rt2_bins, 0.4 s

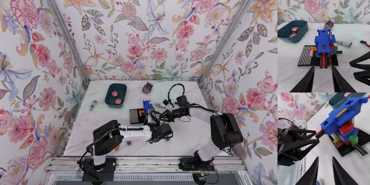R 272 -95 117, -3 88 -48, 79 -27 -55, 33. L 257 -11 126, 87 10 -49, 10 -99 -1, 44. Camera -124 71 882, 63 -1 -77, 0 -100 1

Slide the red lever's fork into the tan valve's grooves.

0 128 128 128 128 128 128 166 126 128 130 129 128 128 136
